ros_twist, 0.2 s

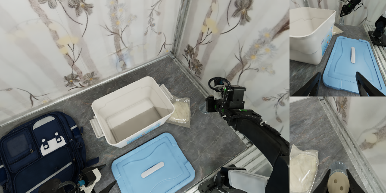R 314 -473 107, 61 -29 -73, -42 -91 1, 29. L 244 93 136, 16 -93 -34, -98 -20 8, 70. Camera 145 -9 787, 44 -24 -87, -48 -88 0

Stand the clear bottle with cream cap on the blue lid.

right_twist: {linear: {x: -0.013, y: 0.115, z: 0.029}, angular: {x: 0.00, y: -0.01, z: 0.42}}
right_gripper: {position: 0.024}
left_twist: {linear: {x: 0.020, y: -0.067, z: -0.045}, angular: {x: -0.19, y: -0.04, z: -0.27}}
left_gripper: {position: 0.070}
